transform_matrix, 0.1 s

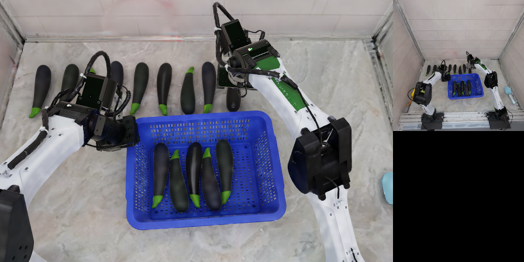R 532 -105 95, 42 -5 -91, 9 100 -1, 64. L 356 164 98, 23 -35 -91, -5 93 -37, 13. Camera 0 7 883, 43 0 -90, -1 -100 0
right matrix: -0.905 0.088 0.417 0.532 0.075 0.996 -0.047 -0.105 -0.420 -0.011 -0.908 0.095; gripper: 0.064
left matrix: -0.971 -0.054 0.231 0.356 -0.135 0.928 -0.349 0.164 -0.196 -0.370 -0.908 0.098; gripper: 0.013

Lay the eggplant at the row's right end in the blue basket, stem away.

right matrix: -0.907 0.072 0.416 0.534 0.067 0.997 -0.027 -0.105 -0.416 0.003 -0.909 0.094
left matrix: -0.971 -0.054 0.231 0.356 -0.135 0.927 -0.350 0.164 -0.195 -0.371 -0.908 0.098; gripper: 0.007
